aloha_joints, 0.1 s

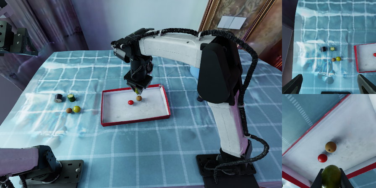R joints 46 127 112 -75 0 78, 299 2 88, 0 1 -100, -53 -85 0, 25. L joints 13 76 99 -85 6 11, 268 354 319, 48 1 -88, 0 -100 -1, 94. Camera -73 9 551, 61 -3 -80, -4 -100 1
[0.223, 1.322, 1.725, -1.479, 0.097, 0.195, 1.00, 0.803, 2.216, 1.953, -1.305, -0.008, 1.364, 0.26]

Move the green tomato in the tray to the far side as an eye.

[0.223, 1.322, 1.725, -1.479, 0.097, 0.195, 1.00, 0.761, 2.240, 1.968, -1.316, -0.001, 1.240, 0.25]
